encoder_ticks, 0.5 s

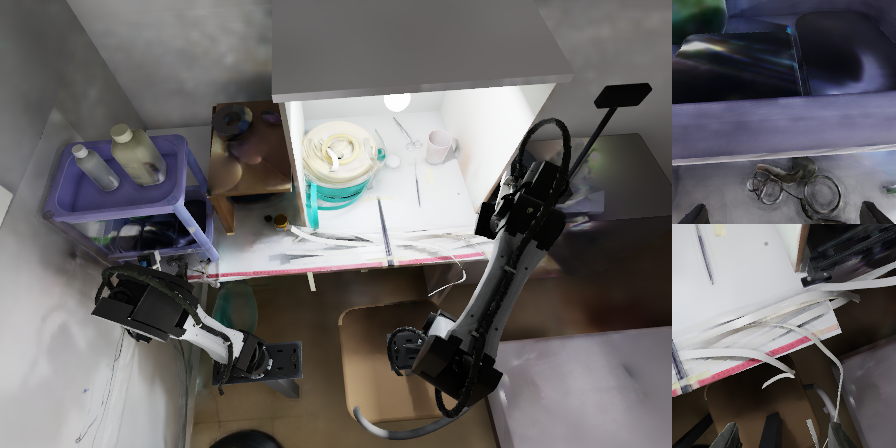R joints -37 60 74 -76 -8 -14, 193 -325 252, 46 -17 -87, -35 -94 0, 48. L joints 67 103 30 24 58 46, 250 445 32, 91 -1 -40, -2 -100 -1, 80. Camera -159 17 938, 49 -2 -87, -7 -100 -2
1632,2730,2890,1181,1959,1886,48,2815,3223,2386,2316,2712,2573,80

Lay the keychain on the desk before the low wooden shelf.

1632,2730,2890,1181,1959,1886,49,2785,3274,2392,2392,2693,2531,80
